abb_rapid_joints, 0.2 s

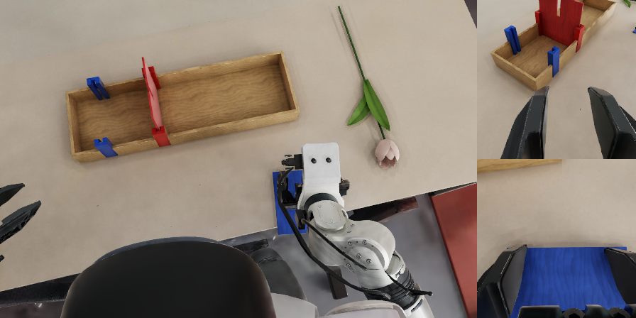R joints 6 -30 1 -46 75 61 -60, 228 -163 14, 65 -3 -76, -6 -100 -2, 66. L joints 33 71 30 -8 -56 2 -59, 220 238 124, 59 -71 -38, -77 -64 1, 31. Camera 70 -32 682, 28 -4 -96, -14 -99 0
T_ROB_R: MoveAbsJ [6.2,-29.6,0.6,-45.7,75.5,60.7,-59.8], vmax, fine, tool0;
T_ROB_R: g_MoveTo 65.6;
T_ROB_L: MoveAbsJ [33.0,71.5,29.6,-8.5,-56.5,1.6,-58.7], vmax, fine, tool0;
T_ROB_L: g_MoveTo 31.2;

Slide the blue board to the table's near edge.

T_ROB_R: MoveAbsJ [9.0,-29.3,1.5,-46.2,75.0,60.8,-60.4], vmax, fine, tool0;
T_ROB_R: g_MoveTo 65.2;
T_ROB_L: g_MoveTo 32.4;
